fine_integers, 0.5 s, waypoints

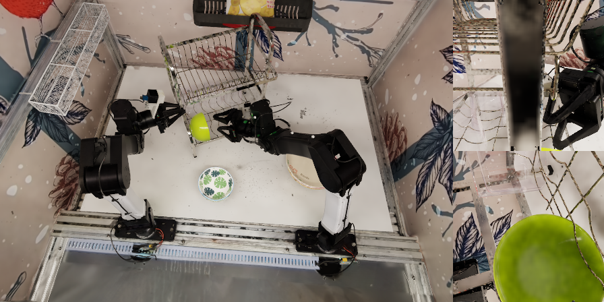R 367 87 135, 32 89 -32, -24 -25 -94, 55. L 358 214 215, 43 -90 0, -90 -43 1, 18. Camera -176 32 951, 47 2 -88, 7 -100 1
36734,8737,13512,-18428,4581,-1365,5517,35787,21426,21484,15373,-9535,15210,1813

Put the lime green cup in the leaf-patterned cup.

37200,9788,15056,-17667,4216,-1119,5570,35803,21440,21486,15390,-9520,15226,0
